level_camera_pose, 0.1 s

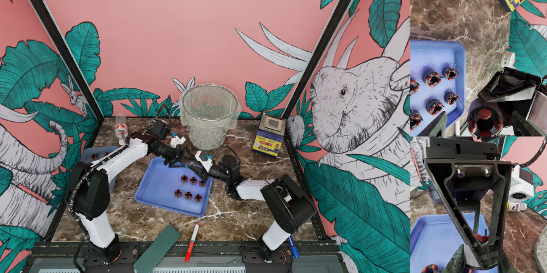R -29 733 445, -89 14 43, 42 -7 90, 34. L -47 727 446, 79 62 -4, 61 -79 -8, 70. Camera 900, 3 77 63, 100 -4 0
R493683361411514543542493590034 L488682361579562496561421492070

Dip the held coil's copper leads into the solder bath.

R491683361411516542541494591022 L488682362579562496561421492070
